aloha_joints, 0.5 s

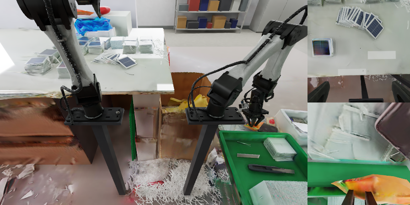R joints -58 145 65 -17 19 -63, 116 -523 599, -34 -7 -94, 10 -99 4, 15. L joints 12 78 97 -84 7 11, 276 270 1091, 45 -2 -89, -1 -100 2, 94. Camera -413 4 1205, 77 0 -64, 0 -100 0
[0.217, 1.354, 1.698, -1.464, 0.121, 0.194, 1.00, -1.013, 2.531, 1.140, -0.301, 0.327, -1.093, 0.16]

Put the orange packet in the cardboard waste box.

[0.217, 1.354, 1.698, -1.464, 0.121, 0.194, 1.00, -0.841, 2.276, 1.024, -0.510, 0.239, -0.922, 0.12]
